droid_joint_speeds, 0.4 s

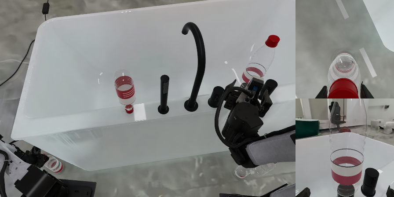R joints 28 90 16 72 53 0, 350 -276 735, 91 -42 -1, -42 -91 1, 91. L joints 64 183 95 3 24 76, 225 623 208, 40 -9 -91, -22 -97 0, 39. Camera -84 -4 1285, 56 8 -83, 9 -100 -4

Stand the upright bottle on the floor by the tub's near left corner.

[-0.06, 0.04, 0.05, 0.00, -0.06, 0.00, 0.00, 0.00, 0.00, 0.02, -0.02, 0.00, 0.00, 0.70]
